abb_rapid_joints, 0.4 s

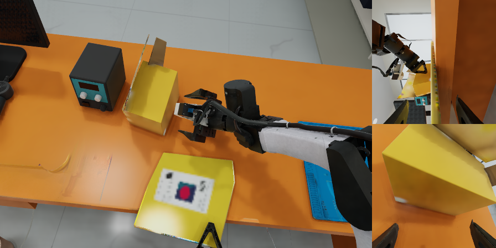R joints 31 132 87 12 -25 -54, 478 -25 67, 43 77 -47, 83 -12 55, 91. L joints -88 155 86 56 -81 79, 182 -96 7, 99 -11 -3, -2 2 -100, 59. Camera 1 1 705, 57 -4 -82, 4 -100 7
T_ROB_R: MoveAbsJ [31.3,131.6,86.7,12.4,-25.3,-53.7], vmax, fine, tool0;
T_ROB_R: g_MoveTo 91.2;
T_ROB_L: MoveAbsJ [-88.4,154.9,86.2,55.9,-81.5,79.0], vmax, fine, tool0;
T_ROB_L: g_MoveTo 59.1;

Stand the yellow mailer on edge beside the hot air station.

T_ROB_R: MoveAbsJ [31.1,137.4,95.4,9.8,-23.5,-54.6], vmax, fine, tool0;
T_ROB_R: g_MoveTo 91.7;
T_ROB_L: g_MoveTo 59.5;
